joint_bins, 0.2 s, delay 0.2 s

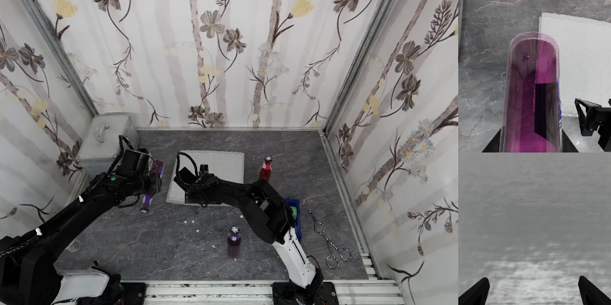R joints 50 126 92 -38 21 48, 348 33 25, 45 -1 -89, -1 -100 0, 94. L joints -18 76 56 -36 -4 -21, 332 210 150, 56 -10 -82, 1 -99 13, 49. Camera -125 -56 883, 63 -1 -77, 0 -100 1

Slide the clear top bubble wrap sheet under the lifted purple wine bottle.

134 119 112 118 118 134 255 128 129 129 128 127 129 94
